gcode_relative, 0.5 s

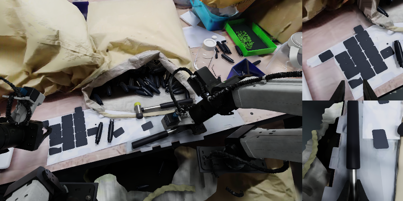R 124 -113 17, -3 61 -79, 99 15 8, 11. L 171 278 97, 47 -19 -86, -38 -92 0, 28. Camera -83 16 553, 53 -12 -84, -20 -98 1

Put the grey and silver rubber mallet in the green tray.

T1 G91 G1 X0.9 Y-0.5 Z2.3 A0.3 B-0.5 C-0.1 S46.4
T2 G91 G1 X0.0 Y0.0 Z0.0 A0.0 B0.0 C0.0 S28.7
